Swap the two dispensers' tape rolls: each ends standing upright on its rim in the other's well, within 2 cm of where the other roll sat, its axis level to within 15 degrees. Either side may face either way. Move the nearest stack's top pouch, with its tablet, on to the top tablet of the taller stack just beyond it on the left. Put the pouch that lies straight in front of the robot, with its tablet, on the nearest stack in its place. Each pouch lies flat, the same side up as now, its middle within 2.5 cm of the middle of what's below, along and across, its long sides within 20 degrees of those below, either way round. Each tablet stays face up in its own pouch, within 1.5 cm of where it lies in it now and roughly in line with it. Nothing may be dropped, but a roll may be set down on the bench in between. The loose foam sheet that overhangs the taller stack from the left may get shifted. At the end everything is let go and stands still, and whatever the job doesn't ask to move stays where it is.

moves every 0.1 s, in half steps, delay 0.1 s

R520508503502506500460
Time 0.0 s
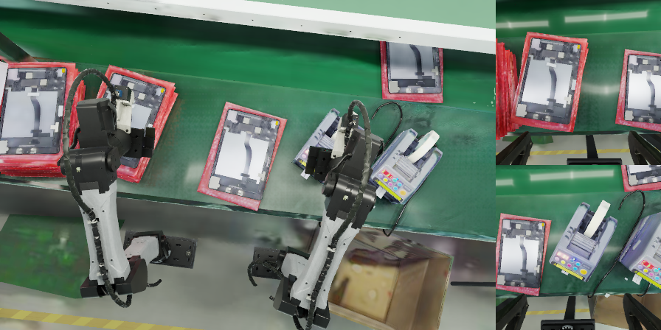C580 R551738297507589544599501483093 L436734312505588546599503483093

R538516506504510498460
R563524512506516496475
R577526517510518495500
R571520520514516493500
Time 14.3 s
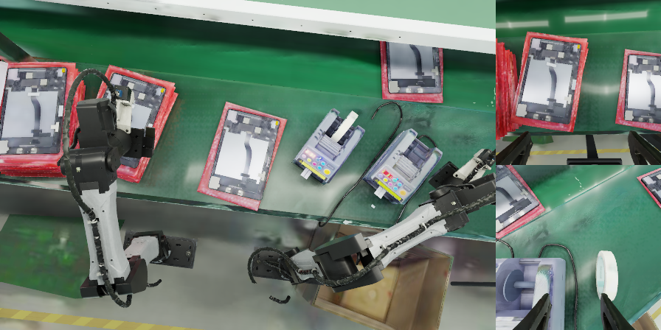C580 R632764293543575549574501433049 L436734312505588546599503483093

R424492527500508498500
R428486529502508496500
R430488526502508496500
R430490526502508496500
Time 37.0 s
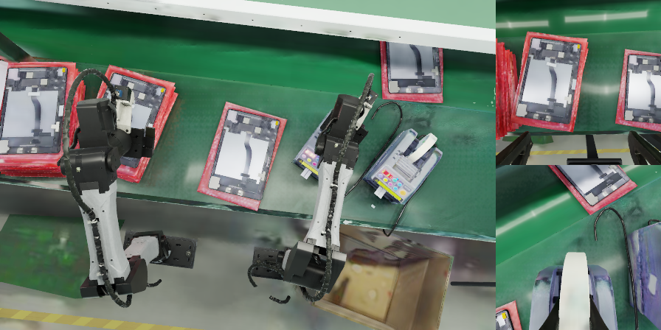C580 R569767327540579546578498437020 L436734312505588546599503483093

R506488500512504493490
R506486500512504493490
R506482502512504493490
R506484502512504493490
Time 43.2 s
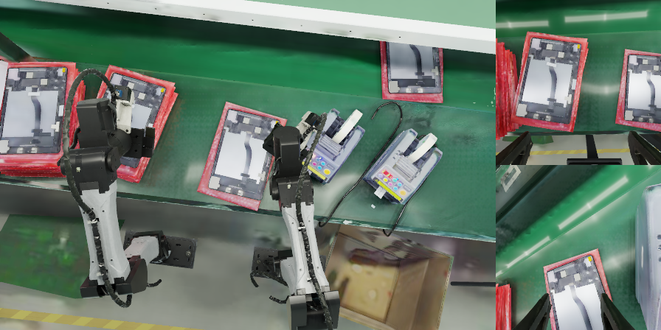C580 R523766320502572570575545452050 L436734312505588546599503483093

R414522509514490537500
R410522508514490537500 L491510509498502500500
R410518506516490539500 L483520517494502498500
R414518505514490537500 L479526521492504499500
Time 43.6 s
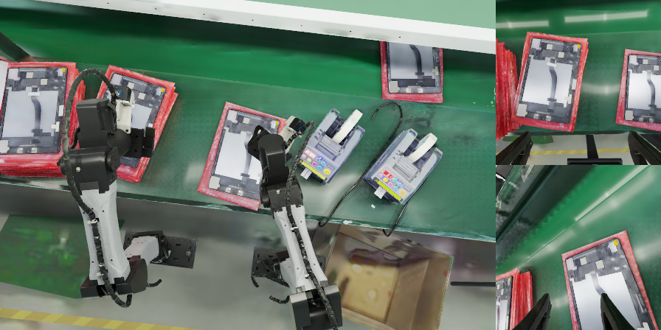C580 R510771320487567573569559458050 L436734312505589546599503484093

R414518503514488537500 L470540534490506497500
R410514504515488539500 L463548542488510497500
R416518503512488537500 L463548542488510497500
R416522499510488535500 L463554546488512495500
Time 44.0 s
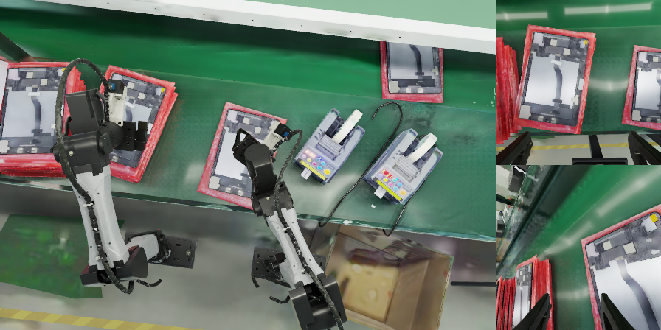C580 R498775319473559576560572466050 L430740317506592540599501484093

R416518497510488537500 L461554549488514495500
R416516495510486537500 L459550549490512495500
R417514493510486537500 L457550553490512495500
R417512491510486537500 L457544555492514497500
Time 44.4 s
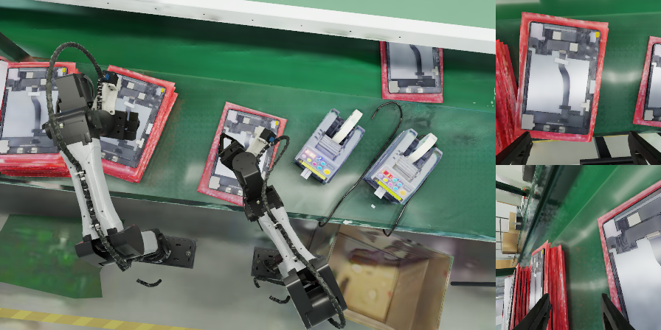C580 R485779317460551576550582471050 L423750323509595530598497481093

R419508489510486537500 L457540553494512496500
R419506487510486537500 L455544551492512497500
R419504485511486539500 L455546549490512495500
R423504483510486537500 L455546547490512495500
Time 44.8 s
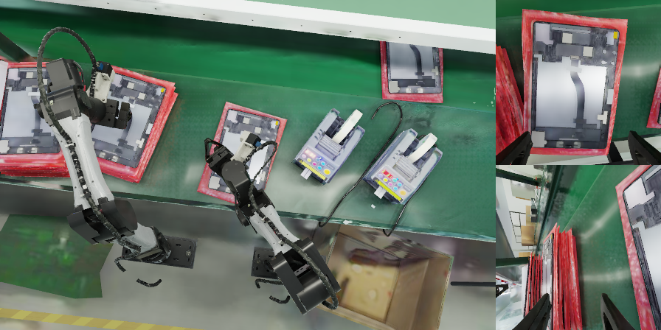C580 R474783314448542575538589476050 L415758332511597523597495477093

R425504479511486539500 L459552543488512493500
R428502476511486539500 L462554534486512493500
R432500478510486537500 L466552530484510493500
R453492485508490530500 L479538515488508493500
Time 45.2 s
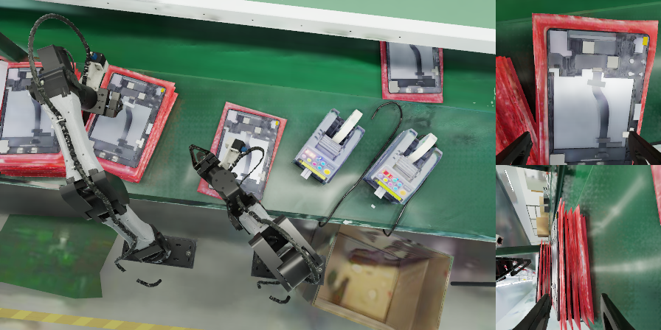C580 R462787311437532571525595480050 L407767340513598517596492473093

R463488486508492528500 L486536505490506493500
R467490486508494524500 L494534496492504495500
R467504482505492520500 L494534498492504495500
R473512484503492514500 L494538500494502494500
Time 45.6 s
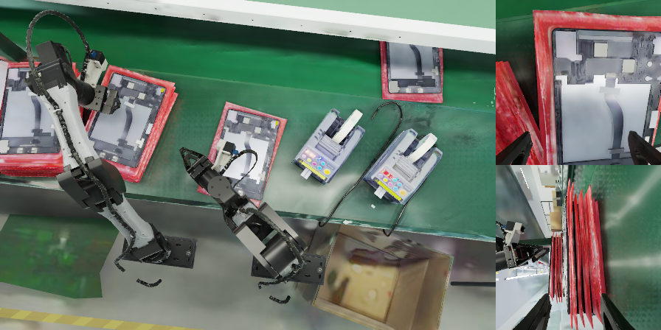C580 R455786309431521570513598484050 L404772342514598514595490471093

R479506487505494514500 L492540501494502494500
R483504491505496512500 L492536501494502494500
R483504489503496510500 L494536500494502494500
R483506491503496508500 L496536498494502494500
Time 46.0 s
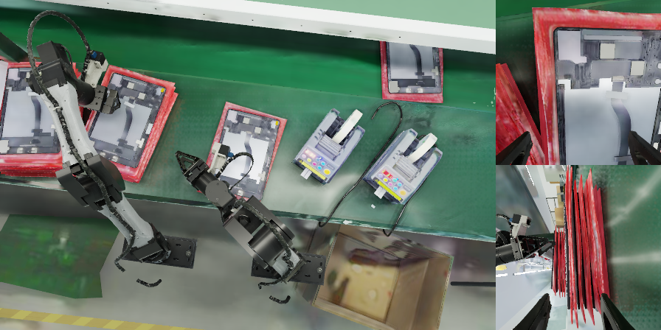C580 R452787307429516568508599485050 L403775343514598513595490470093

R483506491503496508500 L496534498494502494500
R486510493502496506500 L496532496494502494500
R490508497 L498528494494500494500
R492504499 L500524494494500494500
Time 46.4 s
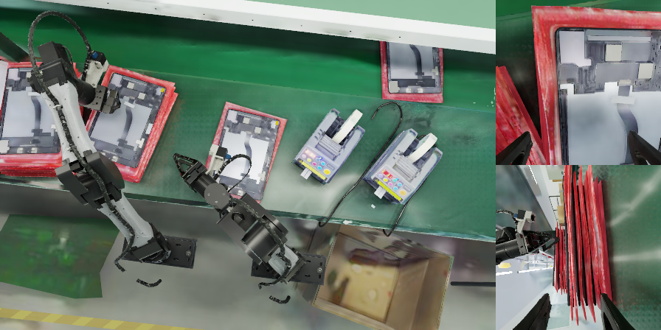C580 R450788306427514567505599485050 L403778344515598512595490470093

R494502500 L501520492494500494500
R494506500 L501518492494500494500
R494508498 L501518492494500494500
R496510498 L501518492494500494500
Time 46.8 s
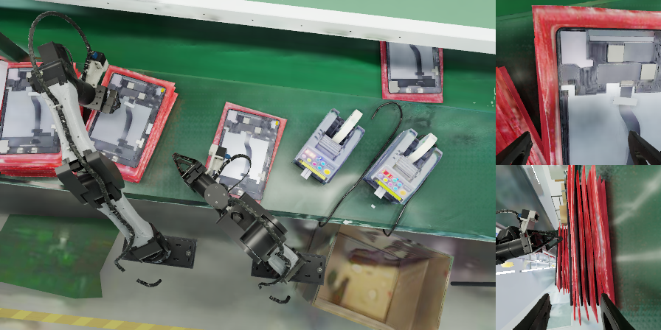C580 R450787306427512568503599486050 L402778344515598512595490470093

R496510498 L501518492494500494500
R496510498 L501518492494500494500
R496512498 L501516492494500494500
R496512498 L501512492494500496500
R496512498 L504506494
R496512498 L506500494
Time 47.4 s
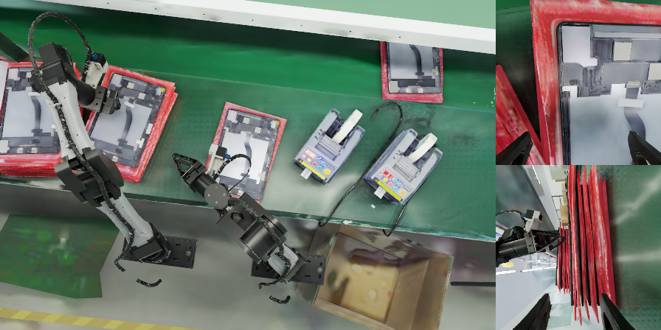C580 R450787306427512568503599486050 L402780344515598510595488470093

R496512498 L506498494
R496510498 L506498494
R496506498 L506498496
R496506498 L506498496
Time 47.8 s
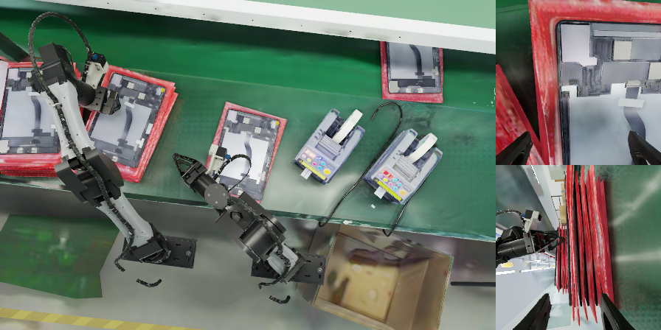C580 R450787306427512568503599486050 L402781344516598510595488470093

R496506498 L506498496
R496506498 L506498496
R496506498 L506498496
R496504498 L506498496
R496504498 L504498496
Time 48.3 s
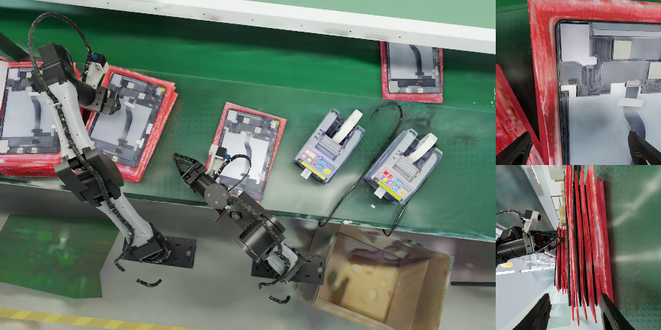C580 R450788306427512568504599486050 L402781344516598510595488470093

R496504498 L504498498
R496504498
R496504498
R496502498
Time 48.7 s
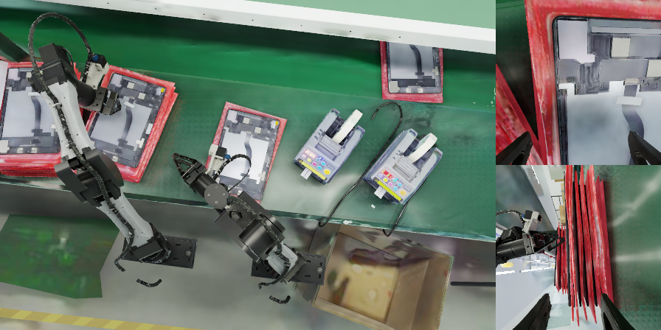C580 R450788306427512568504599486050 L402781343516598509595487471093

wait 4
L502504502
L500510502
L500510502
L500516502
L500518504
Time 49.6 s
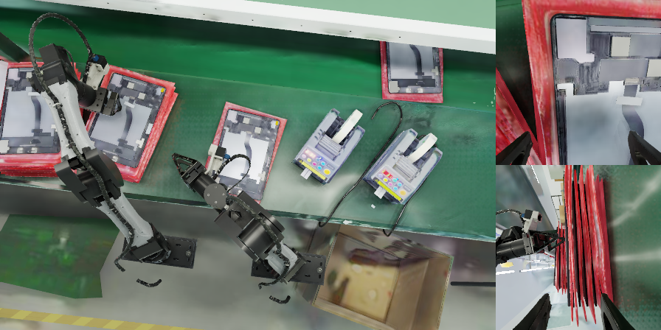C580 R450788306427512567504599486050 L403781343517598508595486471093

L500516504
L498516504
L498516504
L498516504
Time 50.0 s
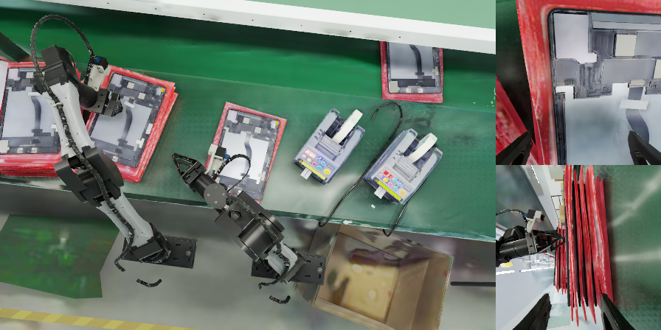C580 R450788306427512567504599486050 L403783343517598508595486471093

L498514504
L496514506
L498512506
L500500500500500500500
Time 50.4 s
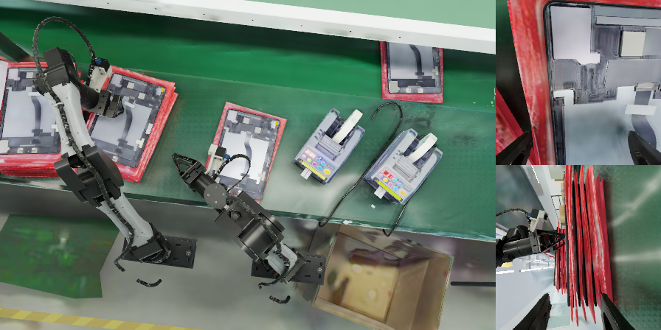C580 R450788306427512567504599486050 L403786343517598507595486471093

L500500500
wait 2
L510496497
L520496493
L527492488
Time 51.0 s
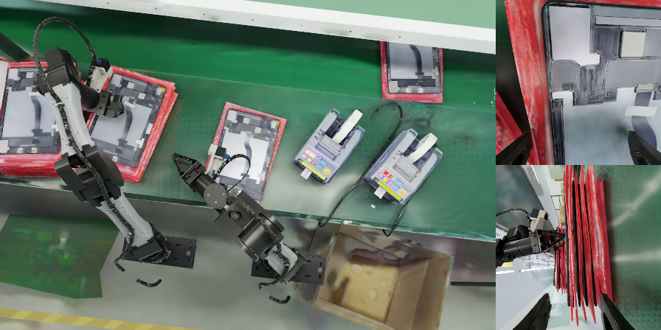C580 R450788306427512567504599486050 L403786343517598507594485471093

L533490484
L539490484
L547490483
L559490478496500496500
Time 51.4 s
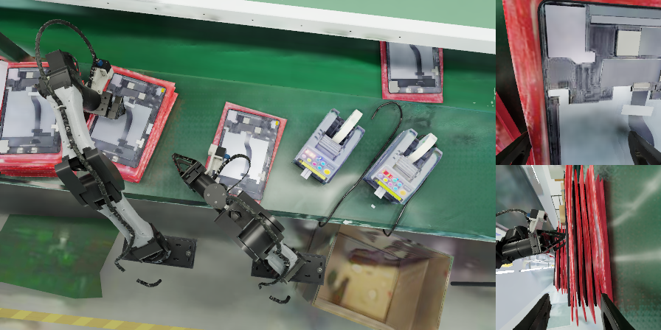C580 R450788306427512567504599486050 L404786342516598510595488471093

L570490474494500492500
L582490469489502487500
L594490464487504483500
L604492459487504481500
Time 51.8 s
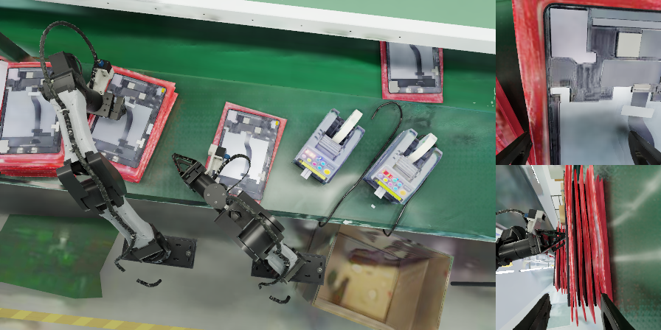C580 R450788306427512567504599486050 L404786342511599513596492473094

L612492457487506479500
L613494455485506477500
L592500458485504477500
L556498466489498483500
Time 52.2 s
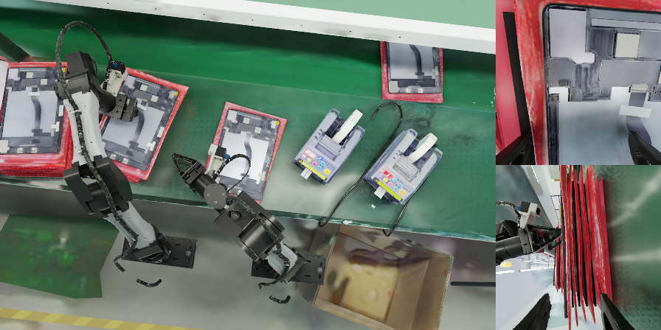C580 R450788306427512567504599486050 L414785341513598511595491470094

L544496467489498483500
L526494474489498485500
L509494481489498485500
L499474484491500485500
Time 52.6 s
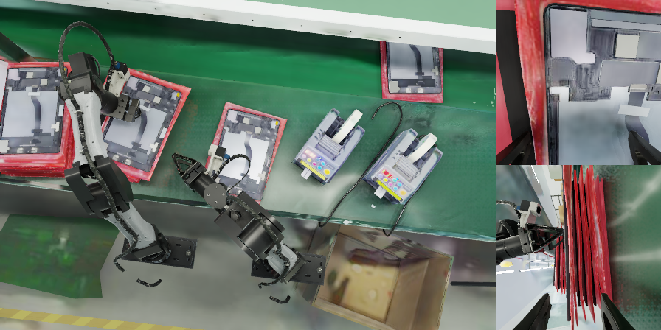C580 R450788306427512567504599486050 L415785340514598511595490470094

L491458491491500487500
L485420487499496492500
L481392485508494497500
L471380460516484501500
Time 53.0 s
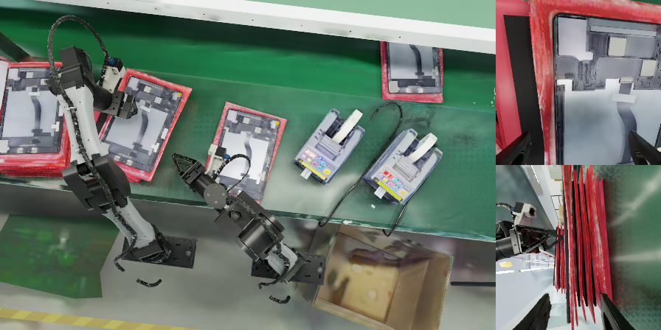C580 R450788306427512567504599486050 L414780340520598508594483471093

L462376440524476504500
L455368421533468508500
L453368417535464510500
L457378417535464508500
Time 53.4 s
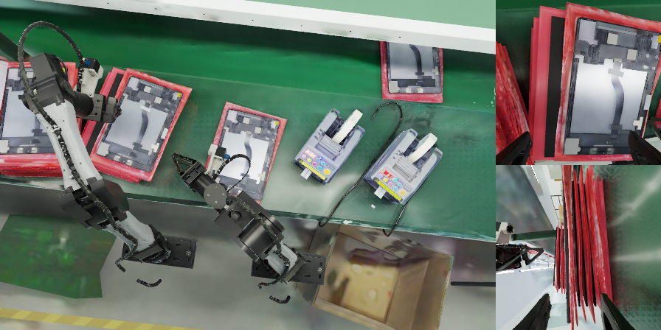C580 R450788306427512567504599486050 L407760332515596522598489481093

L457392421534464506500
L461402418532464506500
L463402418533462508500
L467402420535464510500
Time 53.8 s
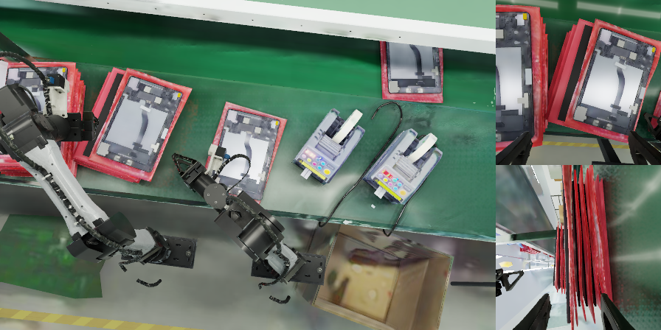C580 R450788306427512567504599486050 L400744321506592539600495496093

L469404420537464510500
L471406420537464510500
L473408422535464510500
L477408423535464512500
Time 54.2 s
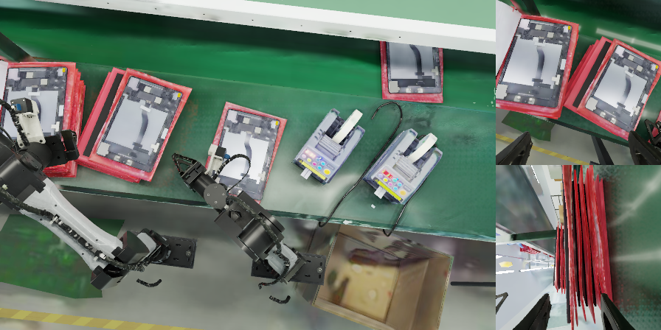C580 R450788306427512567504599486050 L393729307491584554599500516093

L479402423537464514500
L489422451529476512500
L501448478519490509500
L506472500510498505500
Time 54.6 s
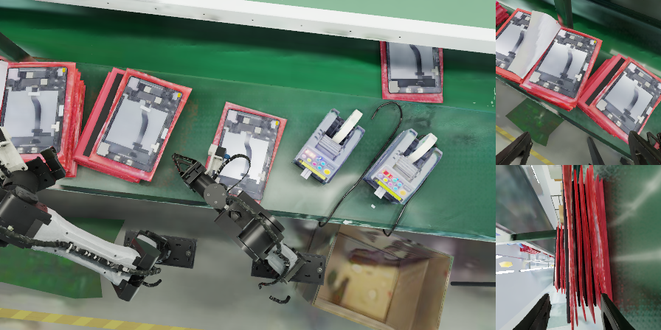C580 R450788306427512567504599486050 L388716294475574563593501537093

L502484504508500503500
L500486502506498504500
L498486502506498506500
L498486502506500506500
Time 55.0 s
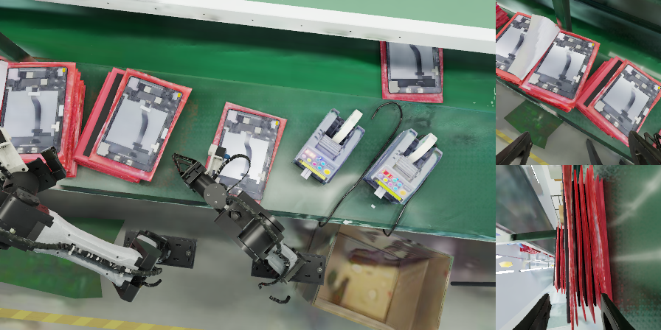C580 R450788306427512567504599486050 L389715294475573564593500536093

L498486502506498506500
L498486502506500506500
L498486504504500506500
L498486502504498506500
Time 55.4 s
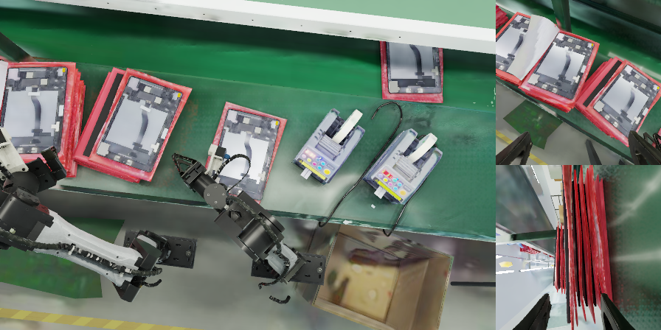C580 R450788306427512567504599486050 L389715294476573564593499536093

L498486502504498506500
L496486500504498506500
L496486500504498506500
L496484502504498506500
L496484502506498508500
L496484502506498508500
L496484502506498508500
L496484502506498508500
L496484502506498508500
L496484502506498508500
L496484502506498508500
L496484502506498508500
L496484502506498508500
L498486502504500506500
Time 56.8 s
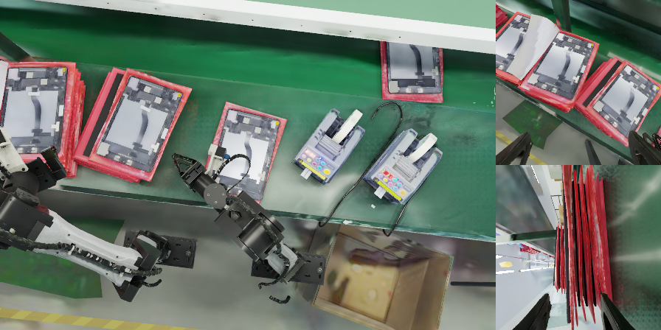C580 R450788306427512567504599486050 L389715294475572564593499537093

L498492502
L498496502
L496496502
R489502513 L498496502
R476502526500502500500 L498496502
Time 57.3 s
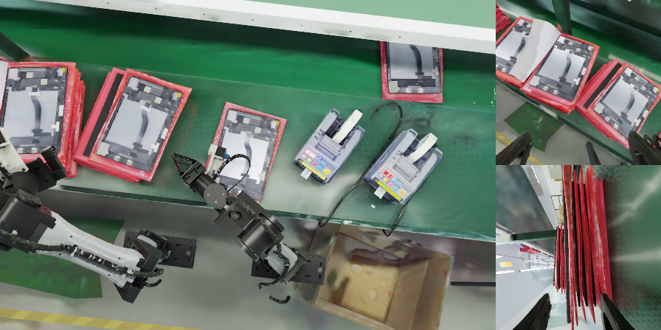C580 R449788306427512567504599486050 L389714294474571565593500537093

R464504538 L498496502
R462520540498504496500 L496496502
R462536540494506492500 L496496502
R464542540491506491500 L498496502
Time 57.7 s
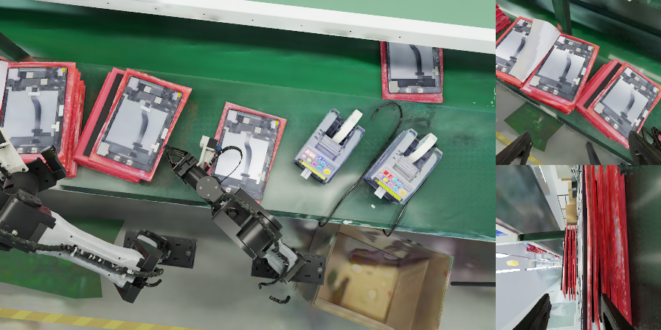C580 R443784312427507568500599490050 L389714294474571565593500537093

R472538536493506490500 L498496502
R480538529494506492500 L496496502
R493538518494506492486 L496496502
R499534510494506492486 L498496502
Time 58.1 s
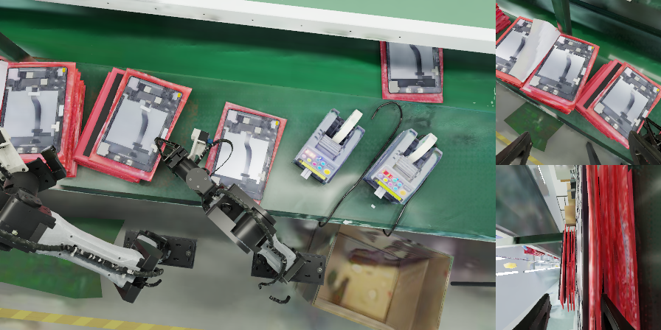C580 R438785317427508568501599489047 L389714294474571565593500537093

R504524506494504492478 L498496502
R504514504496504494486 L496496502
R502500504496504496481 L496496502
R502486504498504498488 L496496502
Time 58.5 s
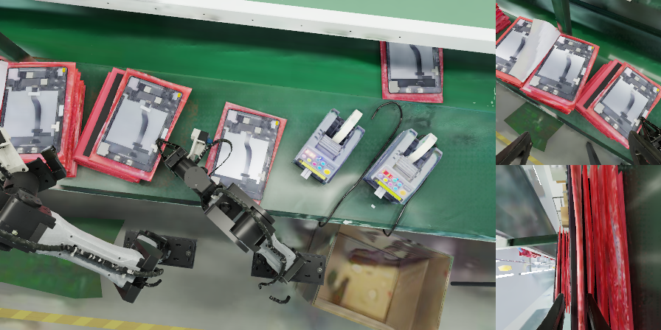C580 R437787317428512568503599487020 L389714294474571565593500537093

R502484506500504498483 L496496502
R502488506500504500488 L496496502
R502500504498504498491 L498496502
R502506504498504498491
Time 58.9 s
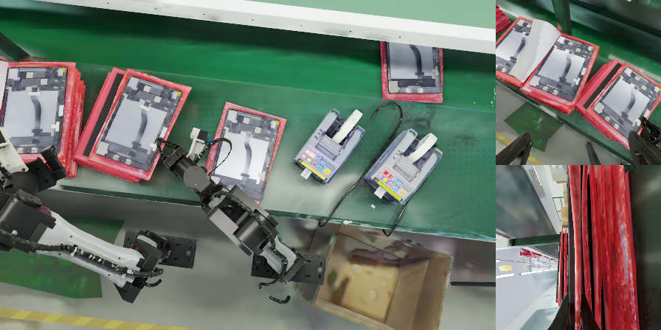C580 R437785317428511569503599487010 L389714294474571565593500537093

R504506504498504498492
R504490504
R504474504
R504440506
R502410506
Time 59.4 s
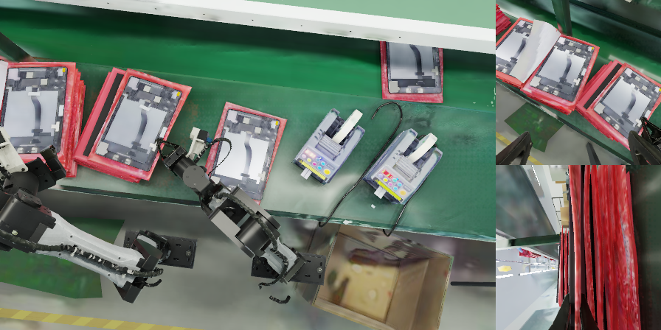C580 R437783317428513569504599486009 L389714294474571565593500537093

R503384512504504504492
R501358520511504511492
R496334532520504525492
R498358530522504525492
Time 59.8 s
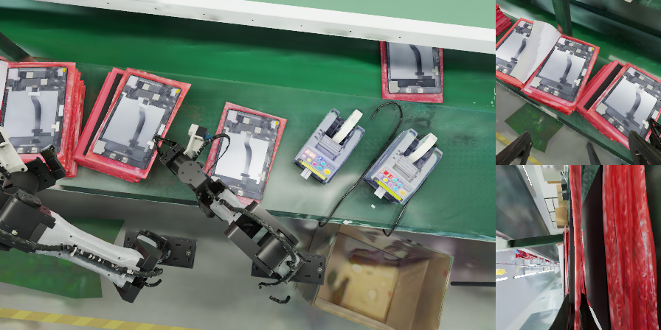C580 R437773317429518568509598483009 L389714294474571565593501537093

R496348534526502532492
R478348537524498535492
R453332543525492541493
R458348533524492539492
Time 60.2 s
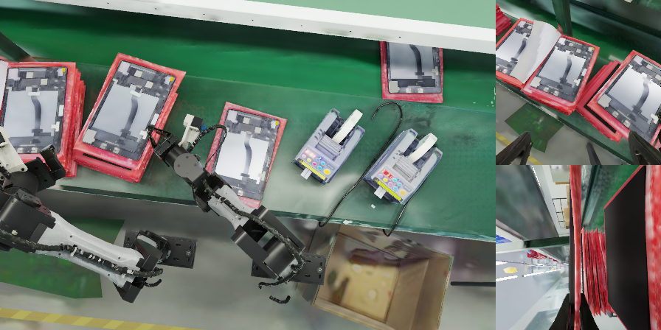C580 R436763321429513569504599486009 L389714294474571565593501537093

R445380520518488533493
R438420508509486523493
R424434509505486520492
R414432499505482520493
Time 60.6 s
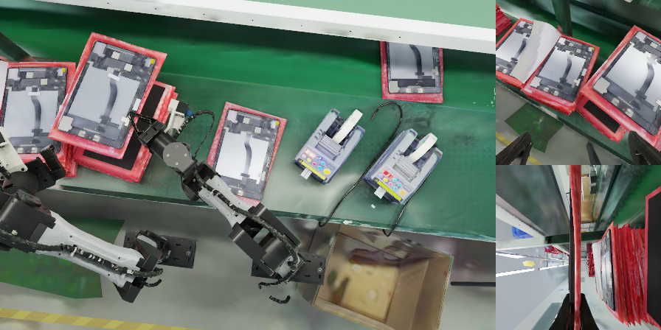C580 R426748326425501566494599491009 L389714294474571565593501537093

R409426490507480520493
R411424490507480520493
R413428487507480518493
R413432485505480516493
